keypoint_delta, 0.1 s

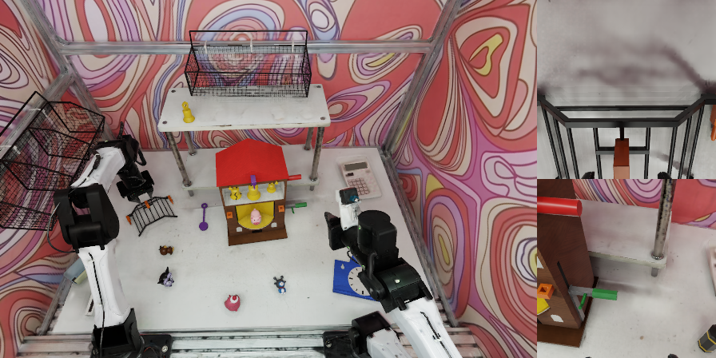R 168 620 384, -25 42 87, 96 -1 28, 35. L -433 795 560, -1 100 0, 83 0 56, 31. Camera 873, 0 78 63, 100 1 0

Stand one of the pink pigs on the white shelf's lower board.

R500500500496500499504499501 L513463482504500508494501506
